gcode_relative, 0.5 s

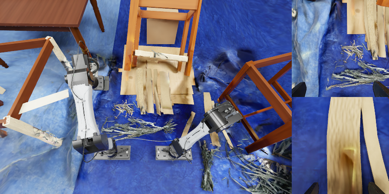R 240 -471 34, 51 0 -86, -1 -100 -1, 69. L 276 228 398, 47 1 -88, 1 -100 0, 92. Camera -180 -21 1079, 49 1 -87, 1 -100 0

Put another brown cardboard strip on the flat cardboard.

T1 G91 G1 X-0.1 Y0.0 Z0.0 A-0.1 B0.1 C0.0 S69.2
